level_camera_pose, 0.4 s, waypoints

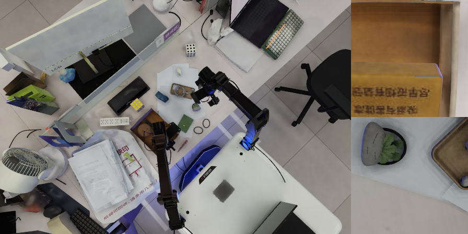R 165 1139 273, -15 99 -9, -52 0 85, 87. L -56 1175 33, 5 99 9, 70 3 -71, 50. Camera 1279, 0 99 13, 100 0 0
R541785318485599491448500585087 L486794258505599509570503429050

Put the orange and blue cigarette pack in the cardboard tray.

R541785318485599491448500585088 L486803262506599508571502429045
